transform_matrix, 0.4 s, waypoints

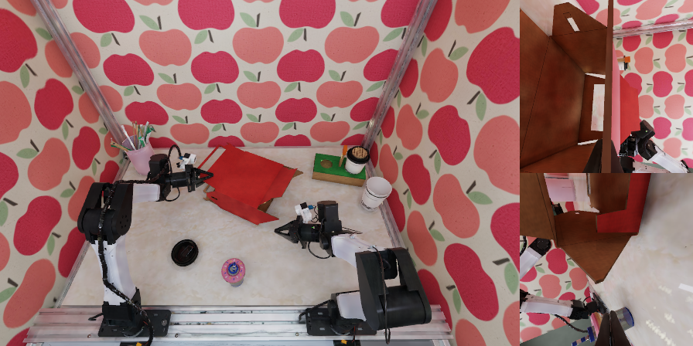R 252 -132 95, 27 88 -39, -16 -36 -92, 0. L 468 118 134, 27 -95 -15, -9 -18 98, 3. Camera -139 -82 861, 65 1 -76, -1 -100 -2
right matrix: 0.950 -0.164 0.266 0.252 -0.309 -0.356 0.882 -0.132 -0.050 -0.920 -0.389 0.095; gripper: 0.000
left matrix: 0.959 -0.089 0.270 0.468 0.251 -0.182 -0.951 0.118 0.133 0.979 -0.152 0.134; gripper: 0.003

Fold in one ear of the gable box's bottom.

right matrix: 0.942 -0.132 0.308 0.263 -0.335 -0.362 0.870 -0.124 -0.004 -0.923 -0.385 0.089
left matrix: 0.960 0.001 0.279 0.470 0.274 -0.200 -0.941 0.118 0.055 0.980 -0.193 0.107; gripper: 0.000
